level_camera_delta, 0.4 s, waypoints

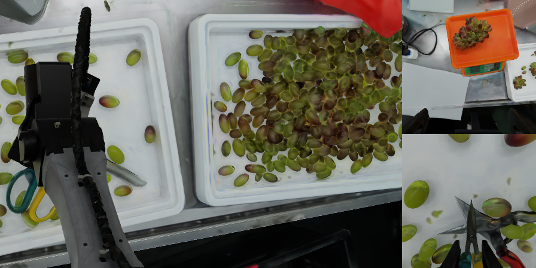R 196 1016 -49, 19 98 -9, 88 -21 -43, 27. L -300 669 -114, -1 88 47, 100 -2 4, 93. Camera 1054, 39 92 -2, 92 -39 0

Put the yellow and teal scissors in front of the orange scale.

R499495501501500500477 L500500500
